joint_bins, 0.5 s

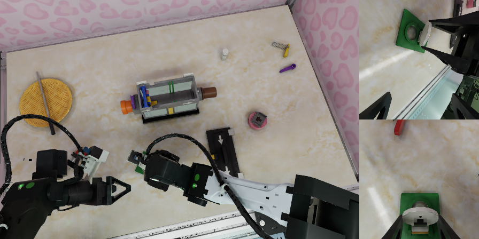R joints 60 106 54 3 3 1, 235 79 46, 37 54 -75, 83 -55 2, 45. L joints -4 79 40 -52 48 7, 182 167 94, -8 -73 -68, -12 -67 73, 79. Camera 156 3 767, 27 -6 -96, -21 -98 0

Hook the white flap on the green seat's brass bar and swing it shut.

128 128 128 128 128 127 92 128 128 128 128 128 128 213
